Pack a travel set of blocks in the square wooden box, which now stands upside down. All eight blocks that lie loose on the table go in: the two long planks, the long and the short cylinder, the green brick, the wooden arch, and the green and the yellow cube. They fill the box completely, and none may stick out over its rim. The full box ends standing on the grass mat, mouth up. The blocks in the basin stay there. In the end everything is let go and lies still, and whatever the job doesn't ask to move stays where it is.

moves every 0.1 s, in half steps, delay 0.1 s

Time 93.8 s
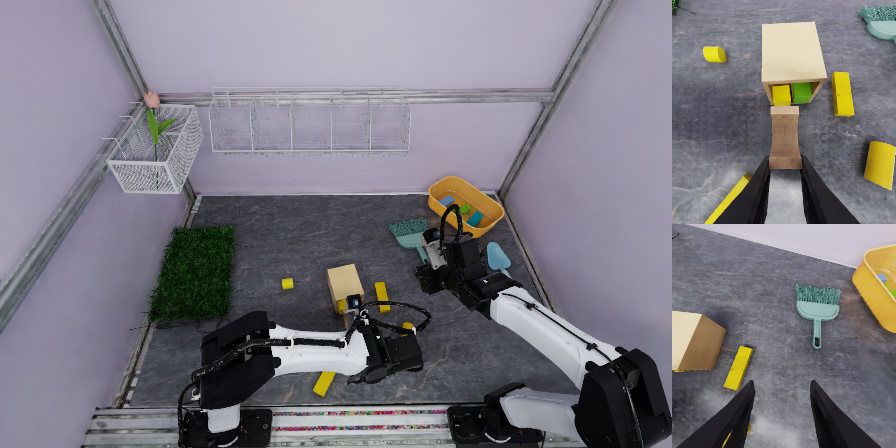C550 R555690366476572565594500535055 L507709330485574566598502520029

L488538525508494503490
L485516531508496503490
L484504526510496505490
L485498516507498507490
L490496507508500509490
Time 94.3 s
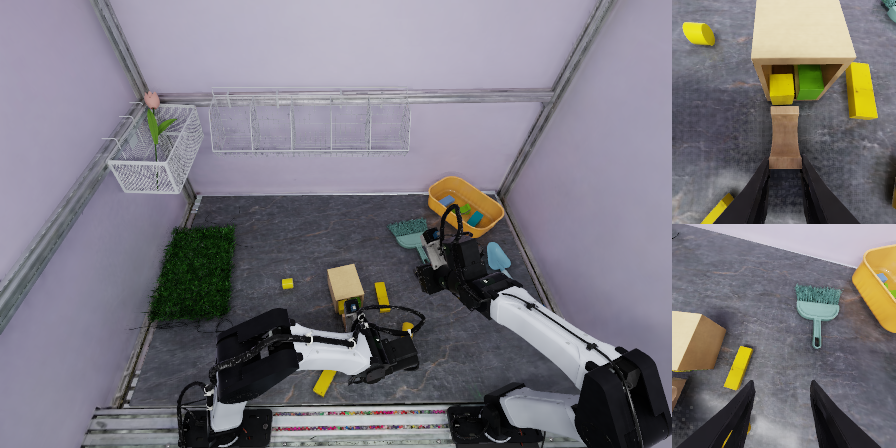C550 R555690366476572565594500535055 L507714333485574566597499523029

L488496505507502510490
L488496505507502510490
L487496504505502512490
L489496502504500510490
L490498501504500507490
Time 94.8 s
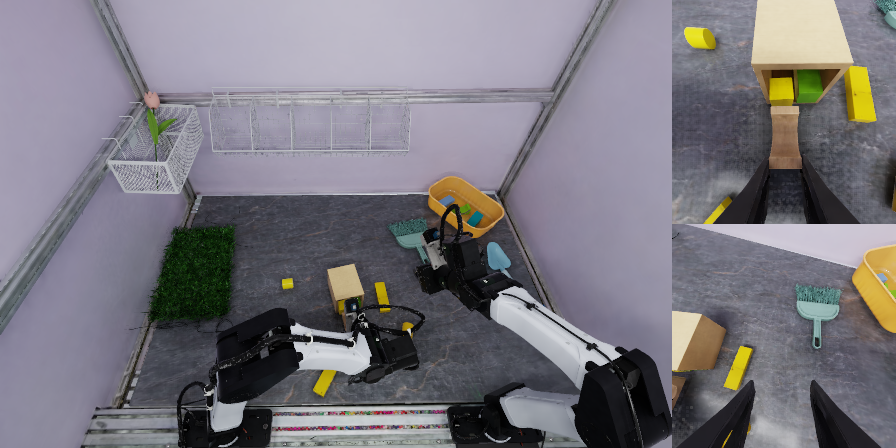C550 R555690366476572565594500535055 L506714334485572568597499523029

L493500501503500506490
L496500501
hold
hold
hold
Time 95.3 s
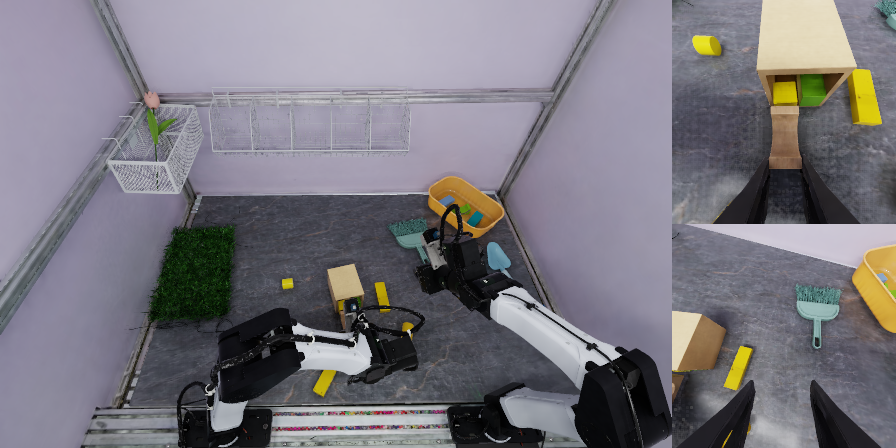C550 R555690366476572565594500535055 L505714334483571569597501523029

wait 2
L503502509499498501490
L506506519499496501490
L508504520
L508496520
L508490514
L511490512
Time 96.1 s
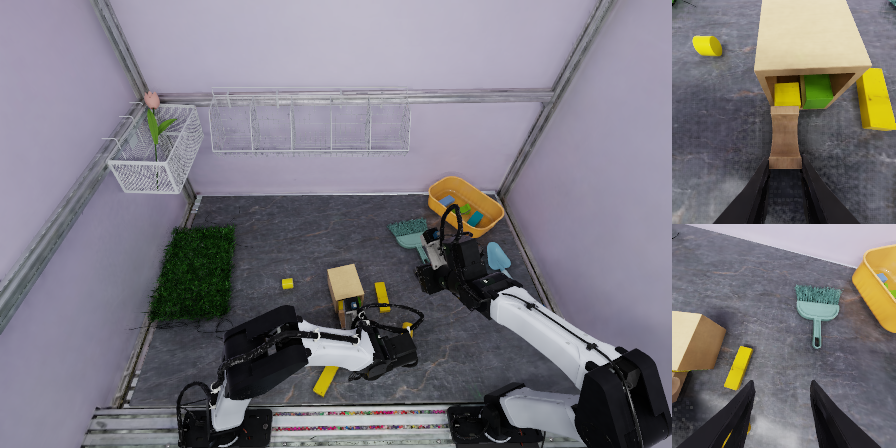C550 R555690366476572565594500535055 L504716336479571568597505524029

L511490509500500494490
L511492509500500494490
L512492508500500492490
L514492506500500492490
L514492506500498492490
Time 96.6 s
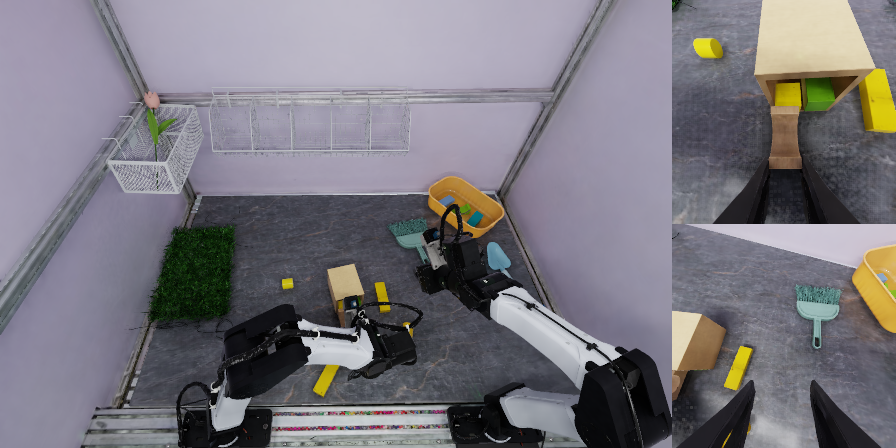C550 R555690366476572565594500535055 L504716337479571568597506524029

L514492506500498492490
L513492505500498494490
L511494503500500494490
L507496502
hold
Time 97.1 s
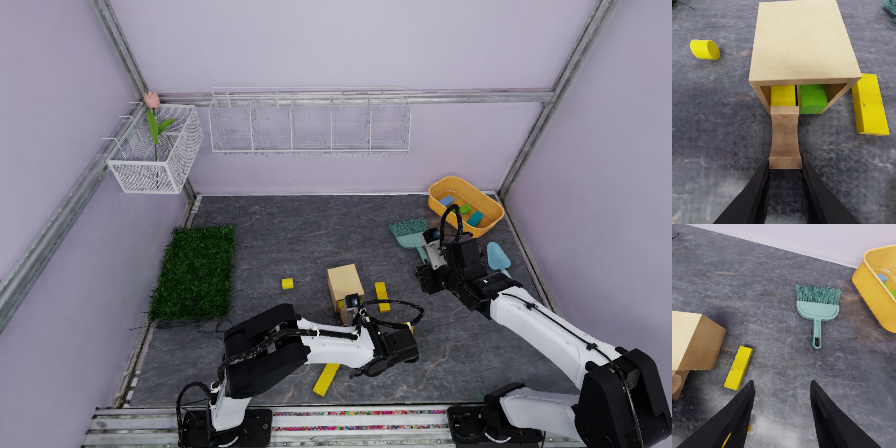C550 R555690366476572565594500535055 L506715337481571568597503524029

hold
hold
L501498504
L502496511500502497490
L502494523
L500492530
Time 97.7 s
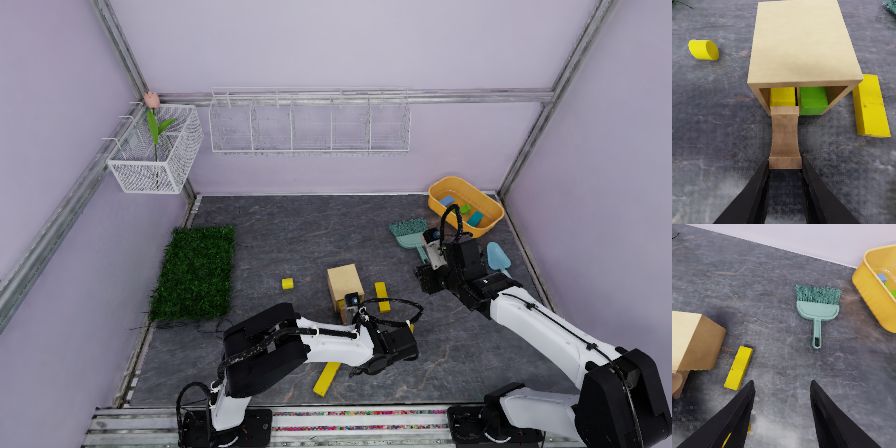C550 R555690366476572565594500535055 L505715339481571568597503524029

L496490534502502496490
L496490537
L495492535
L492496532
L488504525499502499490
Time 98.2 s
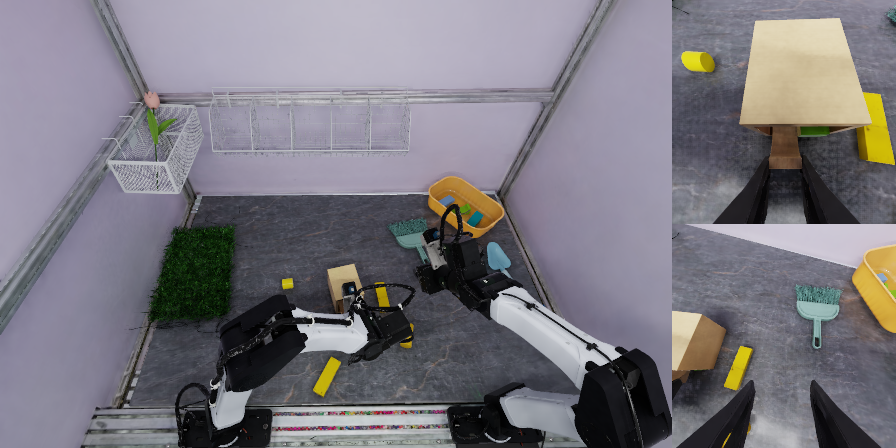C550 R555690366476572565594500535055 L504715347481571568597502525029

L488512519499500501490
L493508510
L497508503
L499508499
L497508497
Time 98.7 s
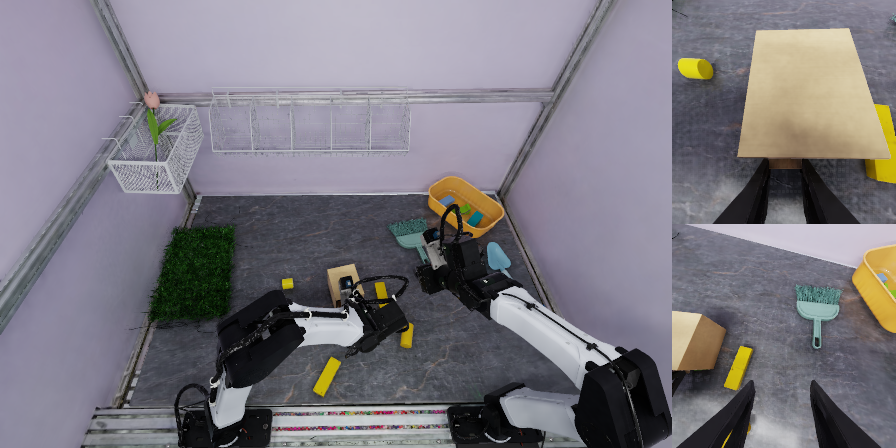C550 R555690366476572565594500535055 L503715349481571567597502526029

L497508497
L497508497
L496508496
L497506497
L497506497
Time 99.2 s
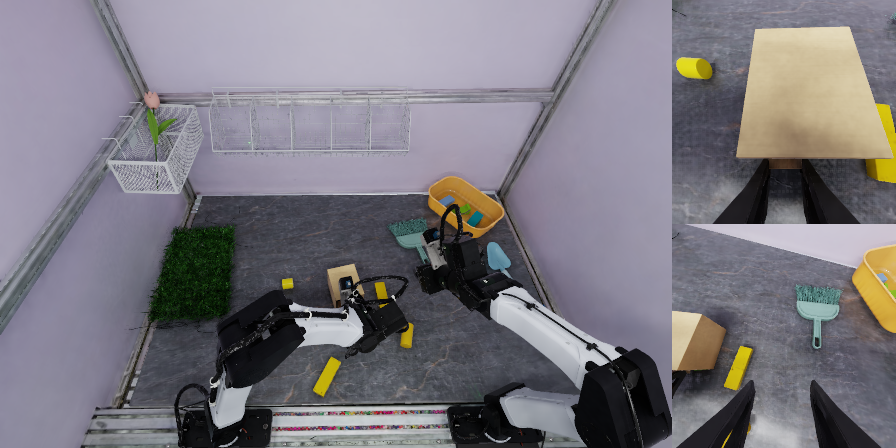C550 R555690366476572565594500535055 L502716349480571567597502525029

hold
hold
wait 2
L493502496499500501517
L486504494498498504517
L489480483498498504513
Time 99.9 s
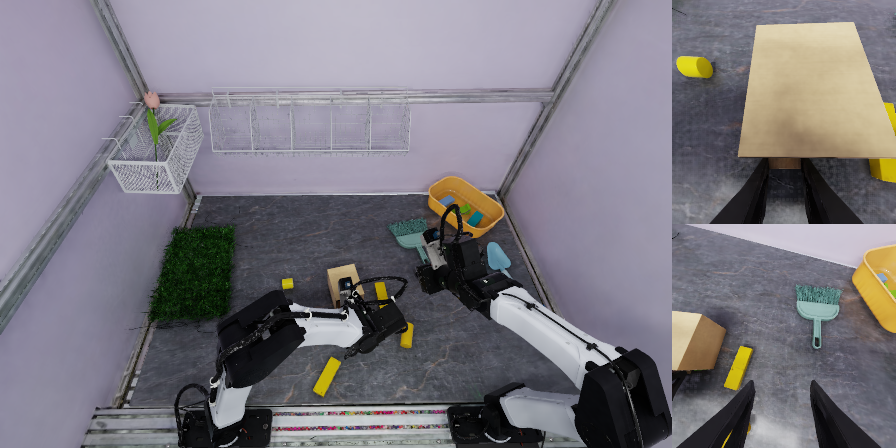C550 R555690366476572565594500535055 L502716349480571567597503525043

L497454473
R514506498496512498500 L504424466499508501510
R527512497490524498500 L517394462500516500510
R495524469483530497500 L512360486502528493506
R457532442477530496500 L501346510500538492500
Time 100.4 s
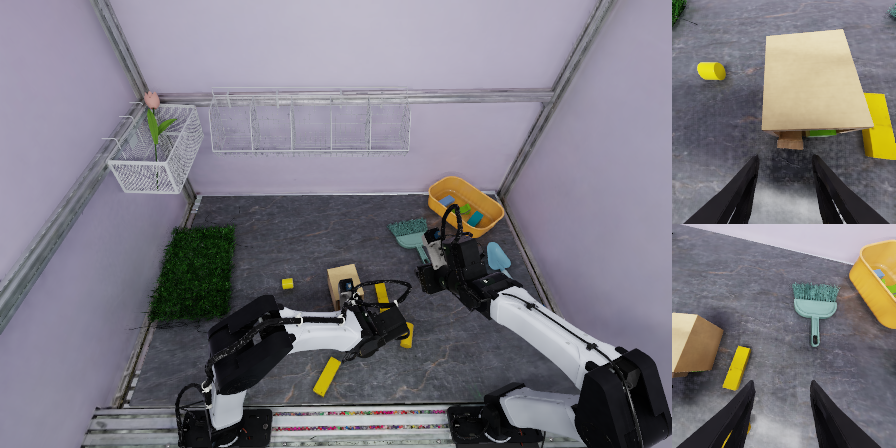C550 R556691365480574564596500529055 L502706344483572567598506519053

R429536427475528496500 L463356534502548493500
R435536430475530493500 L433372551503554494500
R452530446478534494500 L407418556504556499500
R458524455482534492500 L410452556506558500500
R464524465487530495500 L426478553507556502500
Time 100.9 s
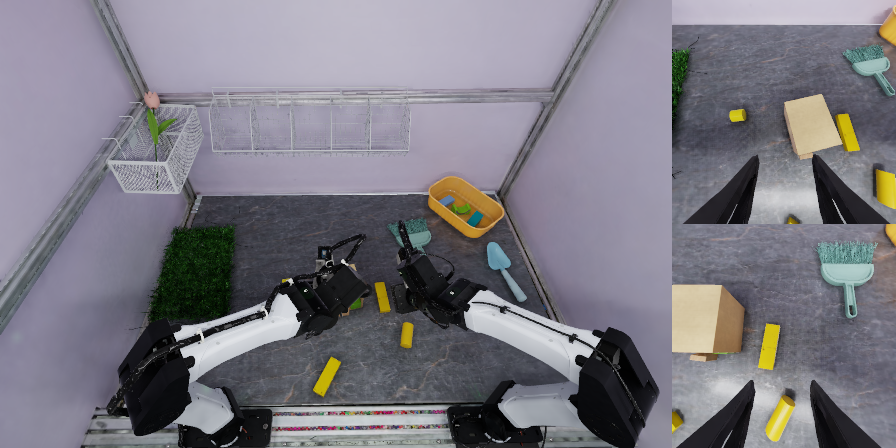C550 R538698351486583553597502523055 L484685353502572569600500497053

R467526473489526497500 L442486552510554499500
R481540480490522493500 L460488545510550496500
R486552485490518490500 L470488541512544495500
R497538491493514490500 L483490535510538493500
R504520499499512493500 L486494532510532493500
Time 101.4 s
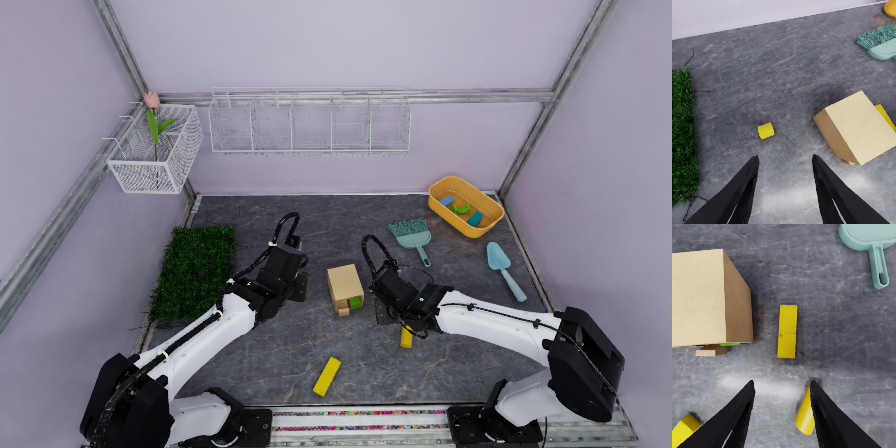C550 R531706345492588547599501515055 L468690361513575565597503477053

R508500506502510496500 L491494528510524493500
R508496506504508496500 L491498525507518493500
R508496506504506496500 L502492520507514493500
R508496506503504494500 L509488516507510493500
R507498504 L517484512509508495500
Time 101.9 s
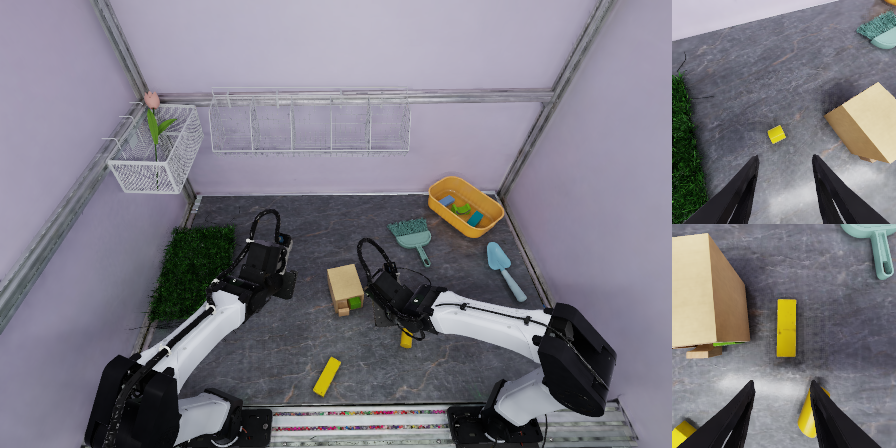C550 R531706346494588548599500512055 L463692364518575563595502470053

R506498503 L515482513510506493500
R504502502 L514482512509504495500
R504504499 L512484513509504495500
R501504499 L510484510507504493500
L507488507506502495500
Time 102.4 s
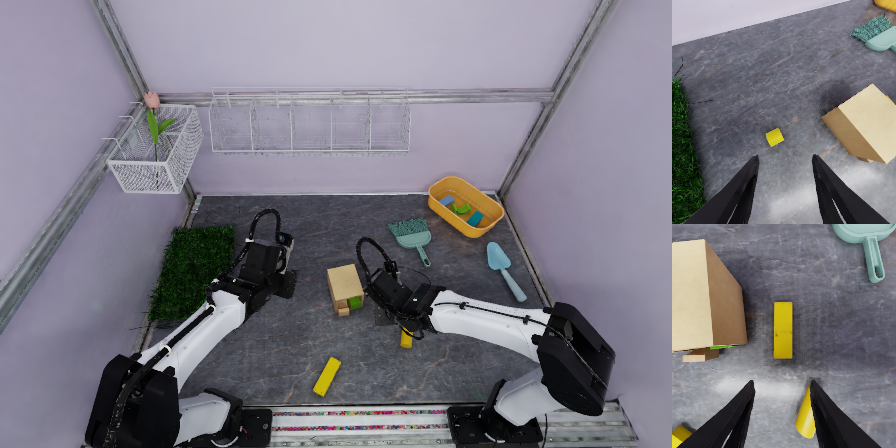C550 R532706346496588548599498511055 L464691365521573565595501468053

L504492504
L500494503
L500498500
hold
hold
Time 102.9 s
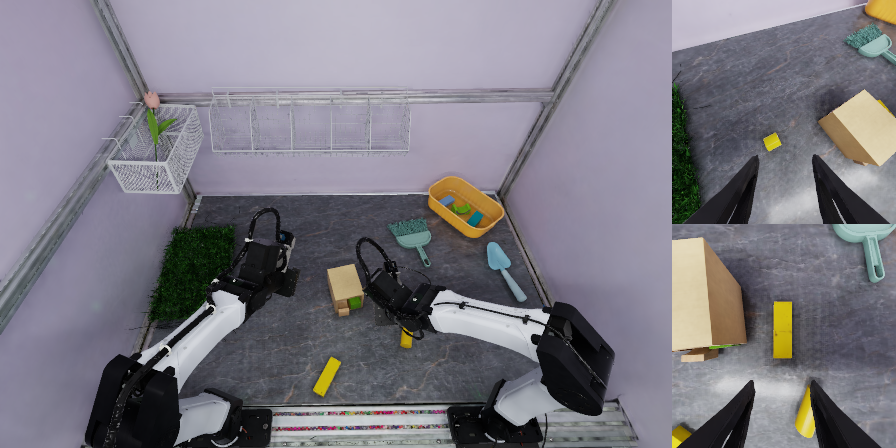C550 R532706346496588548599498511055 L465690365522572566595501467053

R492522515503500506500
R485544533505500509500
R489566538504500507500
R496578531500500503500
R502570520499498501500
R500556514499498501500
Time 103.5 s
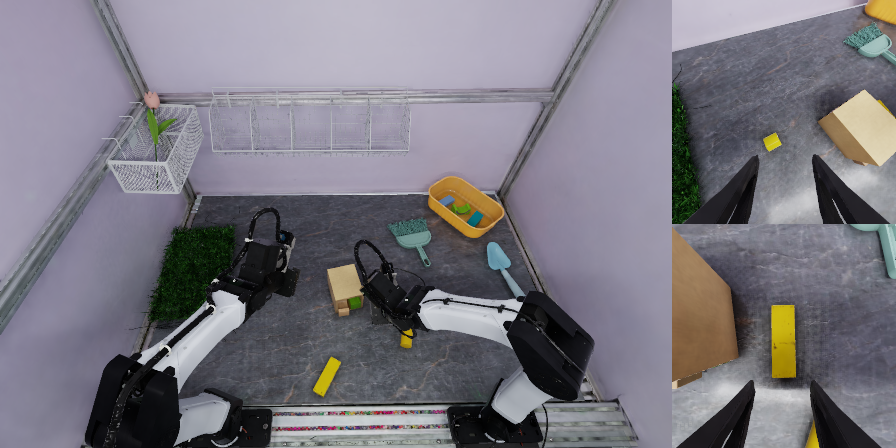C550 R531717351498587549600498508055 L465690365522572566595501467053

R500536508
R500522503
R501512499
R503512494
R504514493
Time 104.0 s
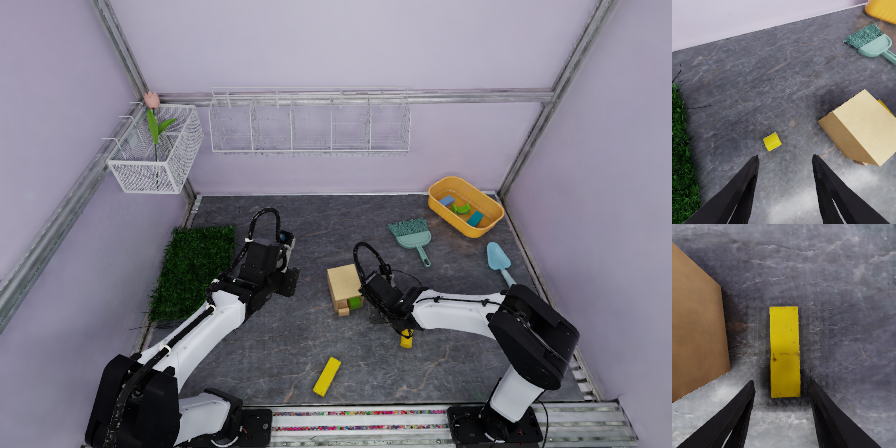C550 R530719353497587550600499508055 L465690365522572566595501467053

R504514493496496501500
R506510495
R501506499
R499502499
hold
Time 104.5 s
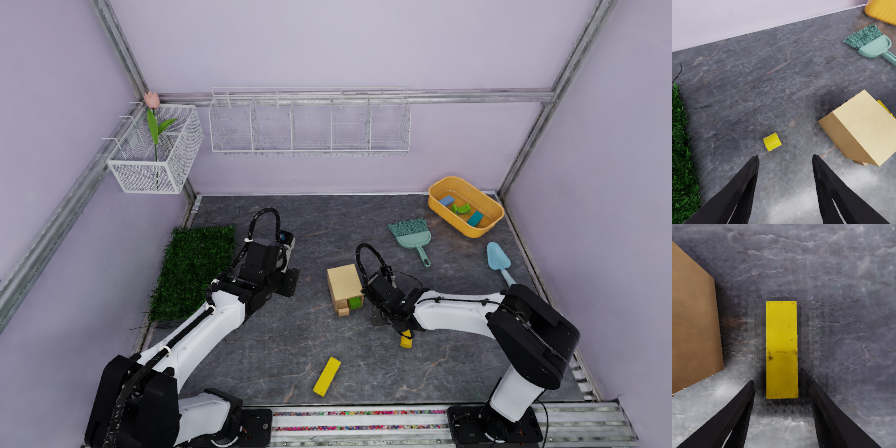C550 R531721352496588548600499510055 L465690365522572566595500467053

hold
hold
hold
R501500499500500500463
R501500499500500500463
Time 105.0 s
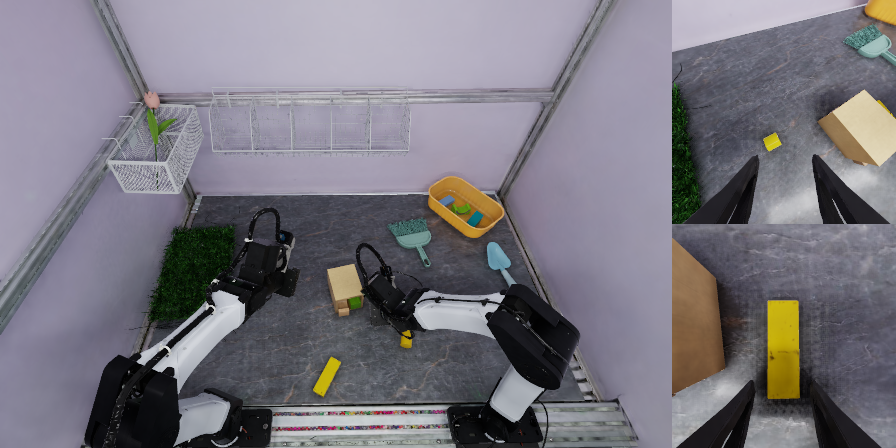C550 R531721352496588548600499510038 L465690365522572566595500467053

R513506488496500493480
R525510477489500485491
R528462474491502487491
R532412473491504487491
R518358467495504491490
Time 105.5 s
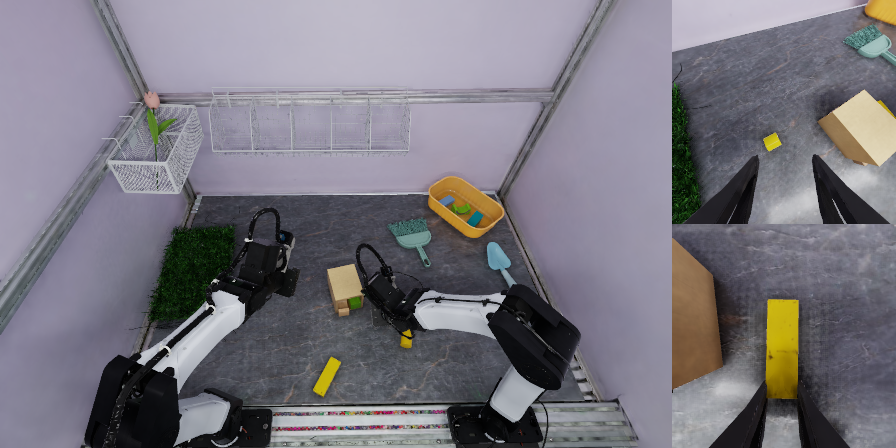C550 R534719350500590545599496510028 L465690365522572566595500467053

R495316469503504500490
R462312453508500509490
R446328436510498510490
R439406414504496504490
R437470406501496499490
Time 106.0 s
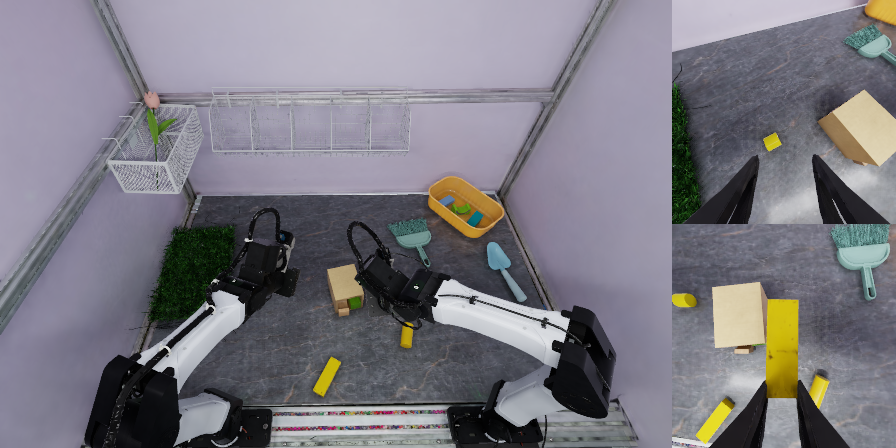C550 R520686342487586549598505517028 L465690365522572566595500467053

R452528411500496494490
R457552425502498496490
R465570448503500497490
R467578462506500500490
R476580489506502500490
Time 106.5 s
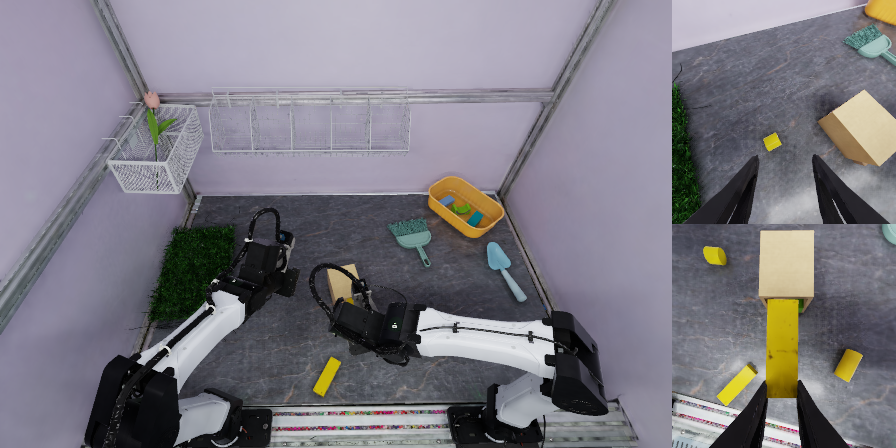C550 R511697324487588545597501526028 L465690365522572566595500467053

R484580507506504497490
R489554527507506499490
R490530536507508502490
R492506532507508504490
R495496524508506503490
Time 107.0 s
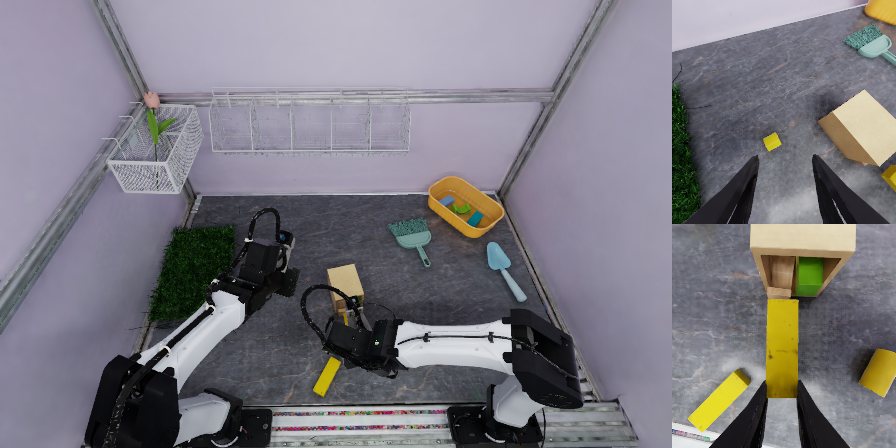C550 R510709325489589545597500525028 L465690365522572566595500467053

R497496511506502500490
R498498510506502497490
R501498510506502497490
R501498510506502497490
R500496508
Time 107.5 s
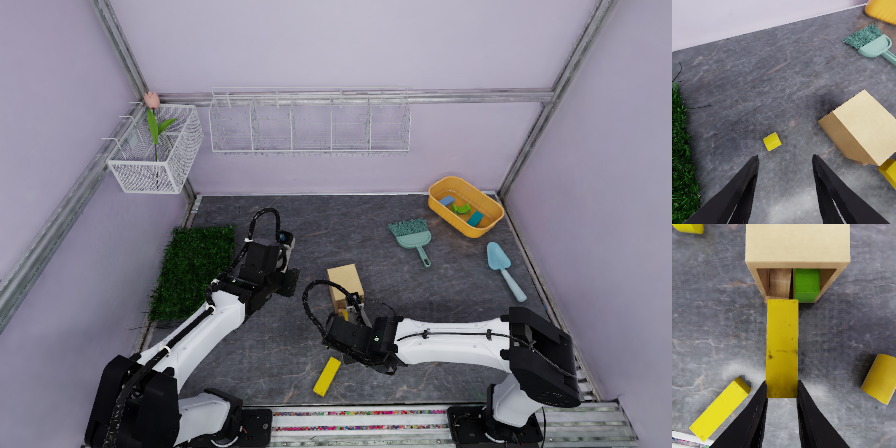C550 R510709326489588545597500524028 L465690365522572566595500467053

R498494507
R498494504
R497496503
R496496501
R496496501
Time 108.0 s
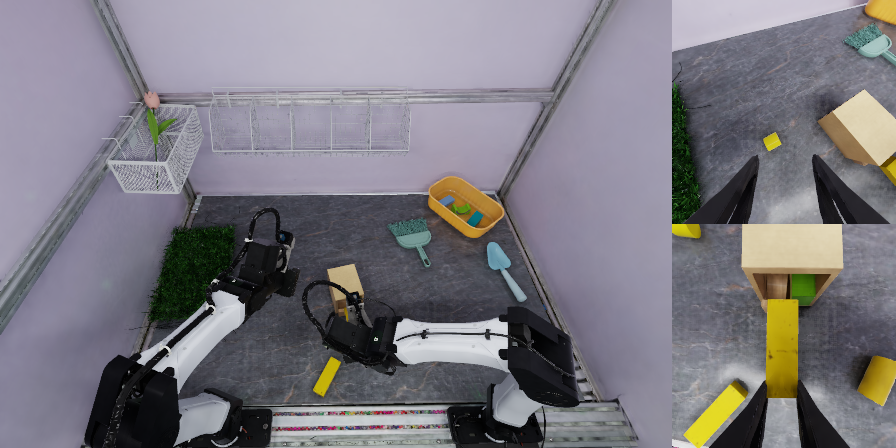C550 R510709327490588547597498523028 L465690365522572566595500467053

R494496500
R497496500
hold
hold
hold
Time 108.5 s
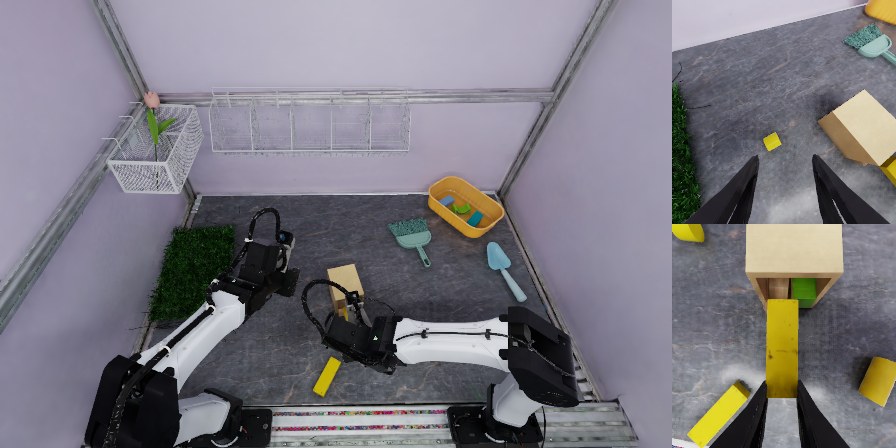C550 R509708328490587548597499523028 L465690365522572566595500467053

R494504505500498503490
R491508514500496506490
R490508515500496506490
R492510512
R498512507
R501512501
R503510500
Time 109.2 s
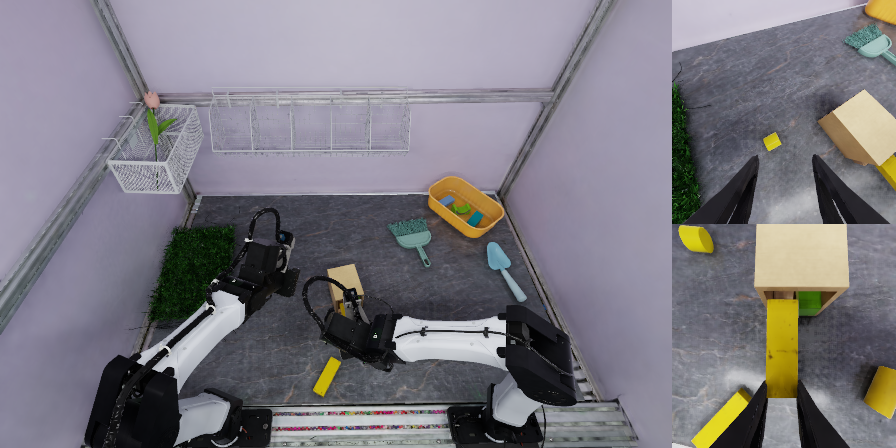C550 R507708330487586549597501525028 L465690365522572566595500467053

R503510500
R501510499
R503510497
R502512496
R502510496
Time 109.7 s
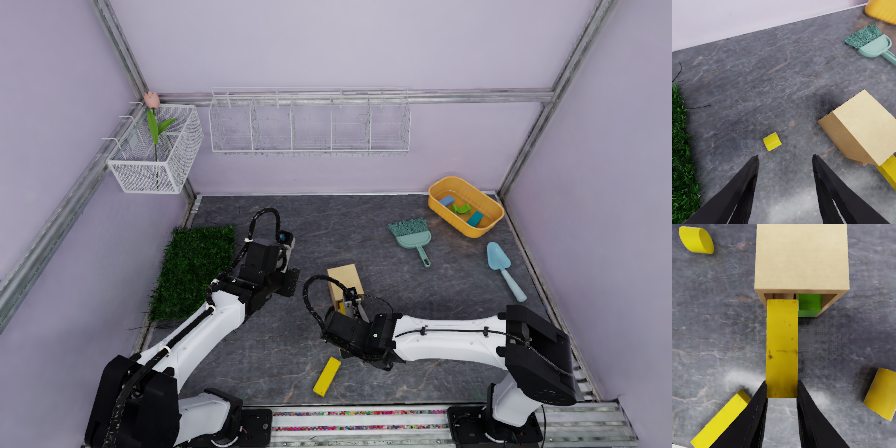C550 R507708330486586549597501525028 L465690365522572566595500467053

R504510496
R504510496
R506508497
R503504497
hold
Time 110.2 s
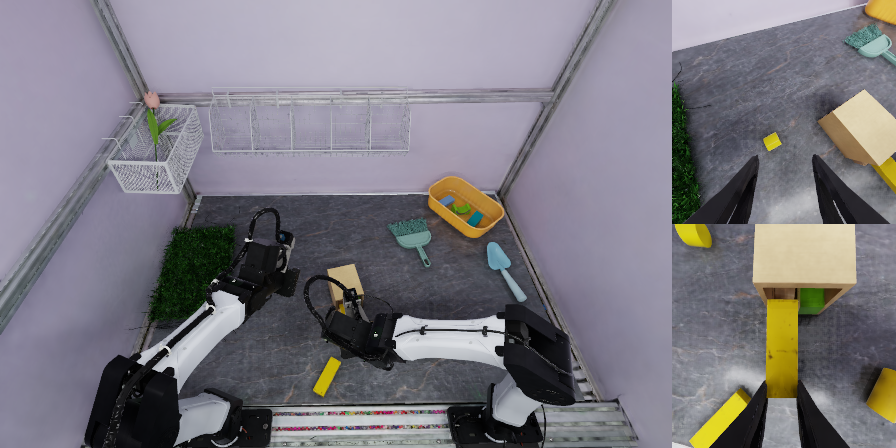C550 R508710330486587547597502526028 L465690365522572566595500467053

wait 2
R504500502
R506500503
R506498503
R503496503
R500494503
R499494501
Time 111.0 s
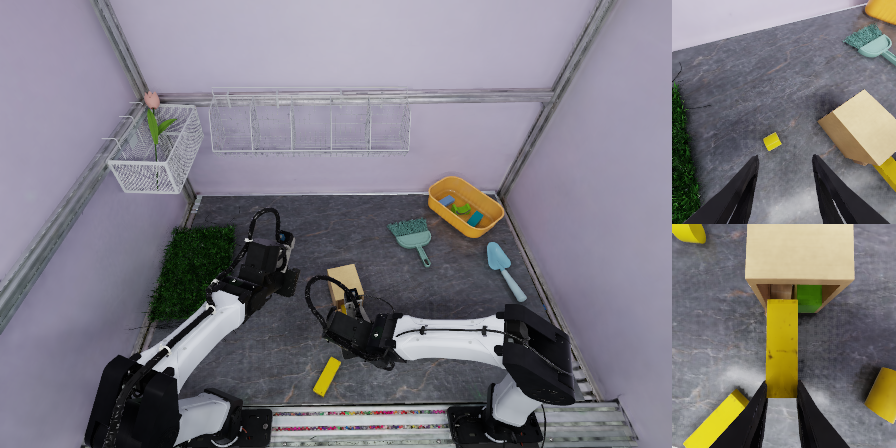C550 R509710330487587547597501526028 L465690365522572566595500467053

R499494501
R499494501
R499494501
R499494501
R499494501
R500494500
R499494501
R499494501
R499494501
R497494500
R499496499
R499496499
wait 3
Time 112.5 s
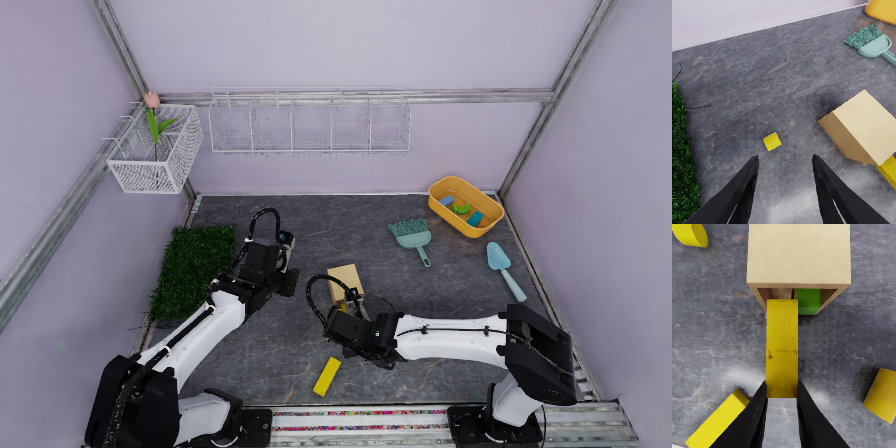C550 R509710330486587547597501525029 L465690365522572566595500467053

hold
R498500507
R495500513
R489500524
R485500533
R477500540
R474504543
R476510542
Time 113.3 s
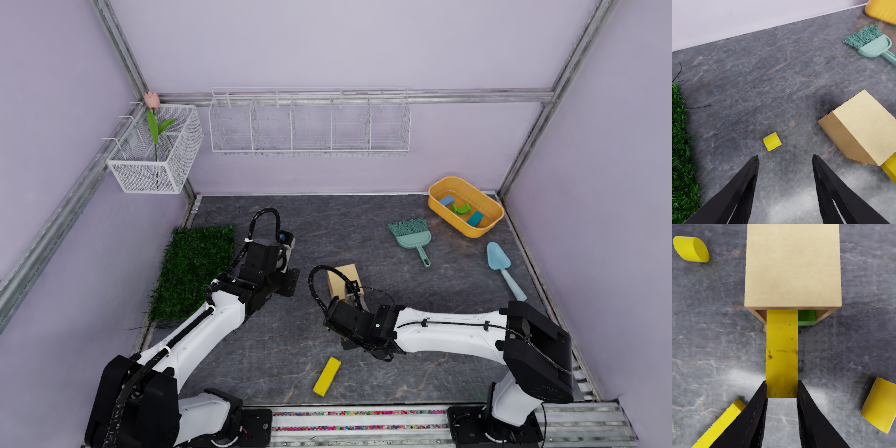C550 R507708336486587548597503524029 L465690365522572566595500467053

R476512542499496496490
R474510543
R472510543
R475512540
R477516537499498499490
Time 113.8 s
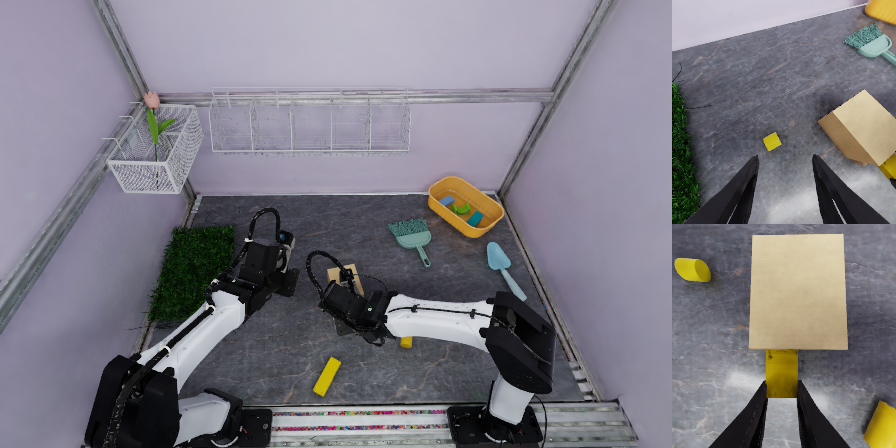C550 R504708344486587548597502524029 L465690365522572566595500467053

R482522530
R485528528
R487524518
R487518512
R486512508
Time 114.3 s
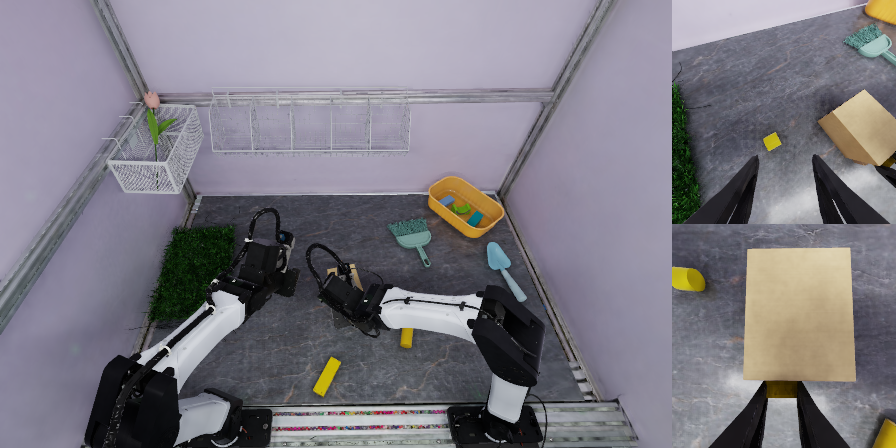C550 R504710348486587548597502524029 L465690365522572566595500467053

R487512507
R487512507
R490512504
R494508503
R499502501
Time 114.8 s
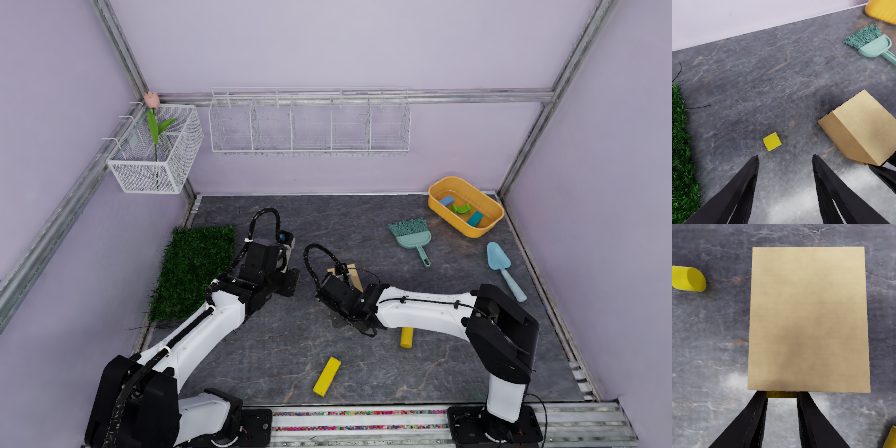C550 R502711348486587547597502525029 L465690365522572566595500467053

hold
hold
hold
R503500500499502499518 L493506496496496501500
R507502496497502497518 L485512492493490504500
R513480482497502497514 L494514435490492504500
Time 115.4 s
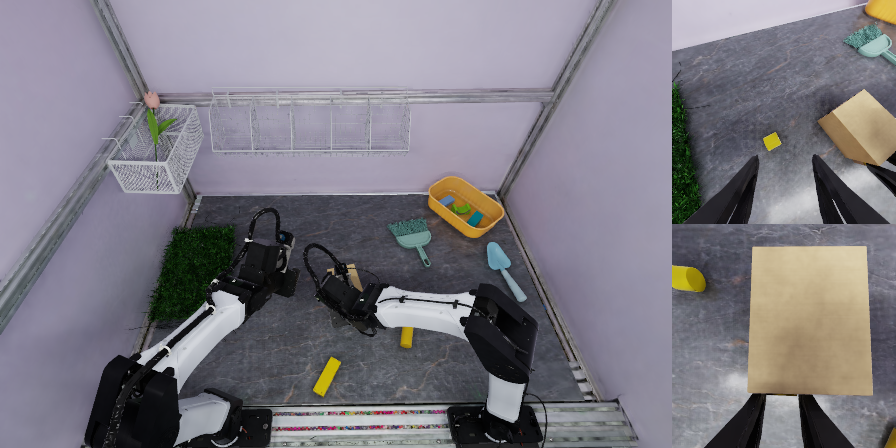C550 R502711349486587548597502525045 L465691365522573565595500468053

R522462468 L503514383493494504500
R528432457501494499500 L514518342493498504500
R529400451507488502500 L517522336493496504500
R554378485517484509509 L511530353490494504500
R590382520521482508509 L505538361487490507500
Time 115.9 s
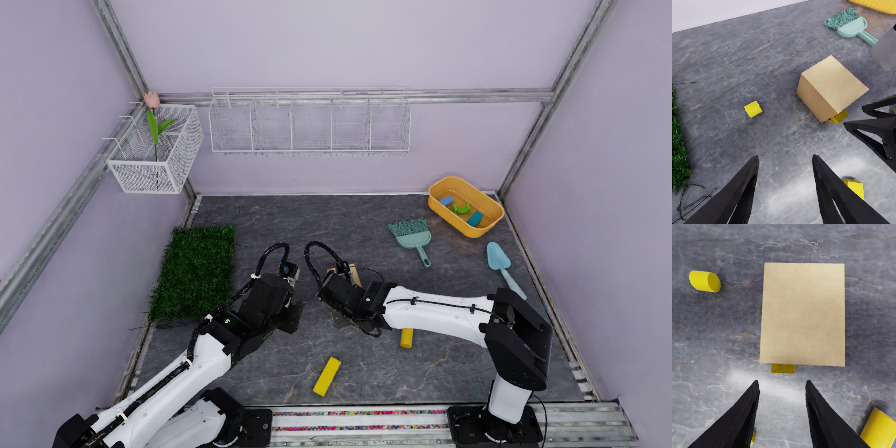C550 R503698344480585549595505530050 L471692337527573563593499462053

R637426550524484502505 L497536380487486507500
R659460565524486499500 L494532391488484505500
R652490558521486497500 L491534402491484508500
R635498551520482498500 L493534405493488510500
R607496545520482501500 L497530415495490510500
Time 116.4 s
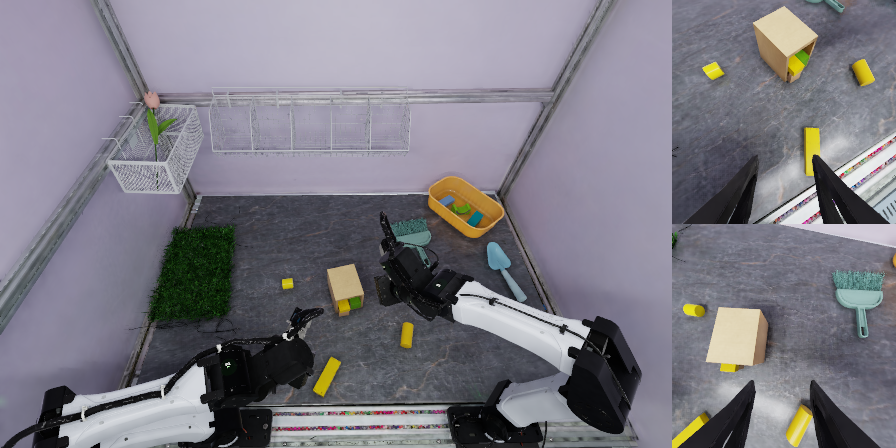C550 R535689358479578559595502531054 L479696311532577554589495454053

R589494537518482502500 L500522424498492510500
R565490529517484503500 L509512439501492501500
R550490522515486505500 L519504450502492496500
R538500514508488503500 L512516469506492497500
R532512508504492502500 L505530482507494504500
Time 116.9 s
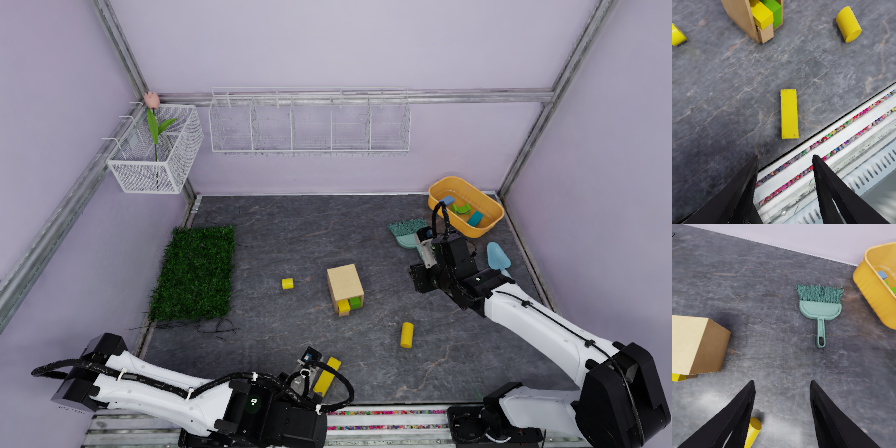C550 R553688366478573565594499533054 L482703295531582549586498450053

R514512500501492501500 L500524497508494503500
R503514494501494501500 L496514507508494503500
R496512490499494501500 L495500510508496500500
R495512488 L495498510508498500500
R496512487 L494498511510498502500
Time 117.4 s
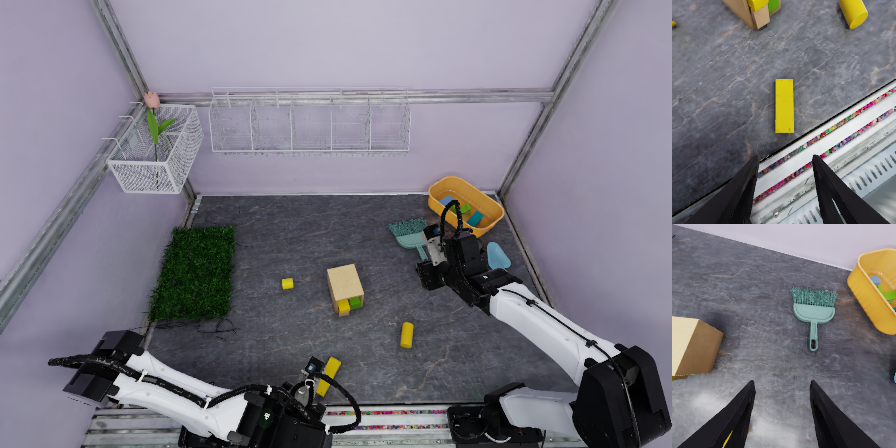C550 R555688368477572565594499534054 L482706293529582549587499451053

R498512489 L494498511508498503500
R499510490 L493498510508498503500
R499504493 L493500507507500504500
L491502505504500504500
R499494499 L493502504
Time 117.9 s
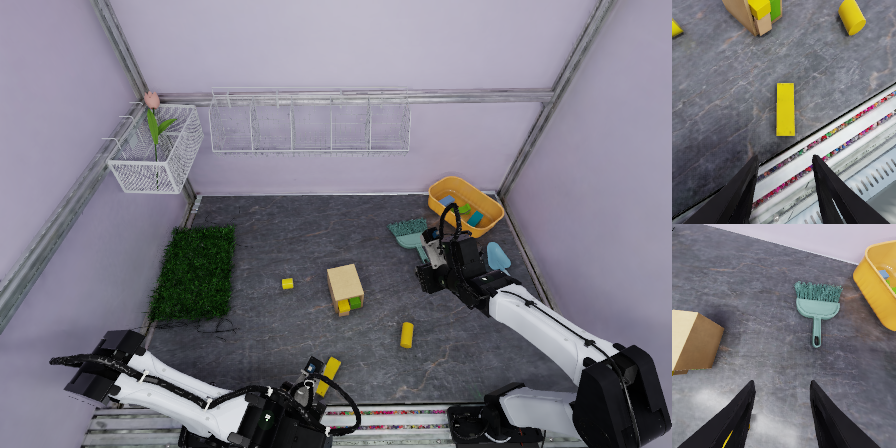C550 R555691367476574563594500535054 L482706294528580553588500452053

R499492501 L494502503
R499494501
R500496500
hold
hold
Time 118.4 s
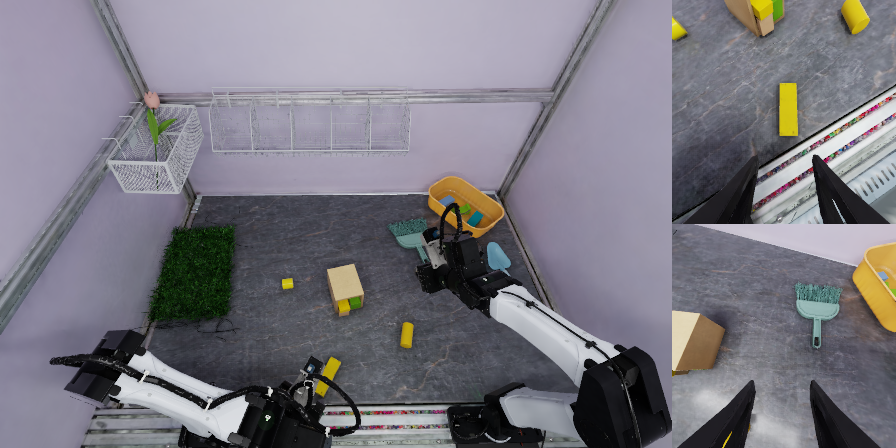C550 R555690367476573564594500535054 L482706294528580553588502452053

hold
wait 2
L523522504497502494500
L543544511498504489500
L545560519497504491500
L543560517497504491500
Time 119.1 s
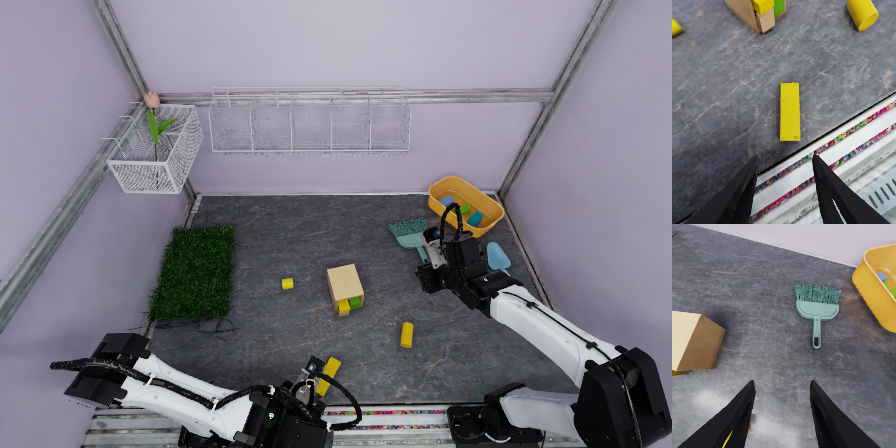C550 R555690367476573564594500535054 L482712297525580555588504453053

L536548513496504493500
L527540511495502494500
L524522505496502493500
L523510498495504491500
L521502494495504491500
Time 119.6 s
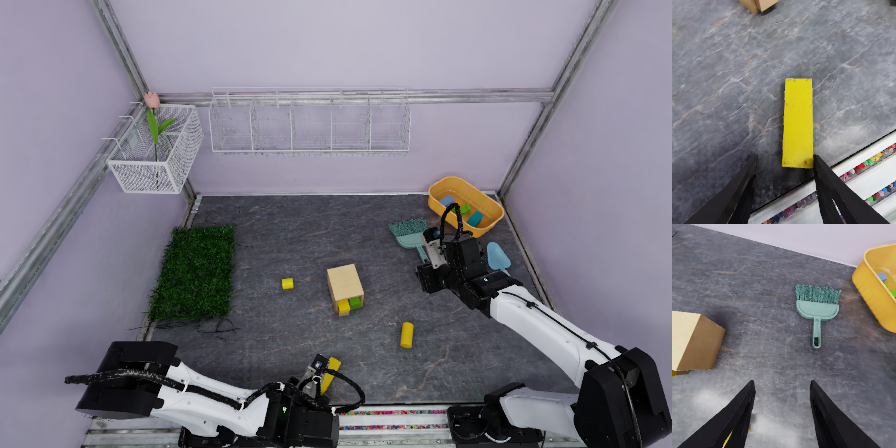C550 R555690367476573564594500535054 L484720301524580555588505454053

L516500493496504493500
L513500493495502494500
L512500495496502496500
L512500495496502496500
L507500496
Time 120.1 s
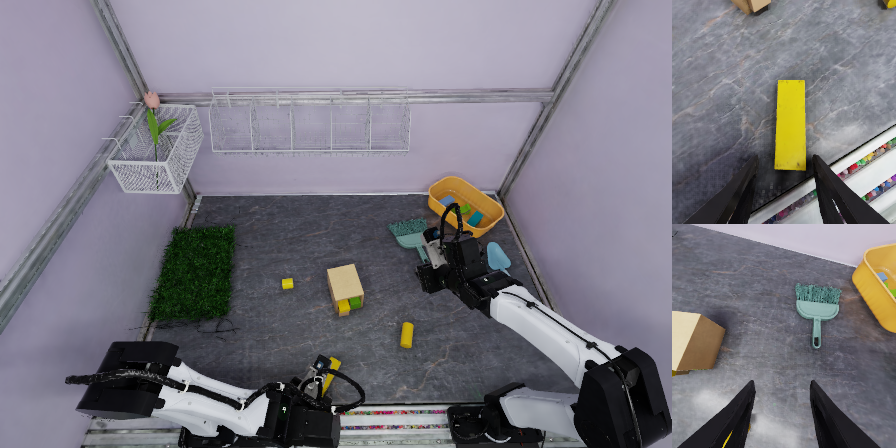C550 R555690367476573564594500535054 L485720300526580554588503453053

L504500499
hold
hold
hold
hold
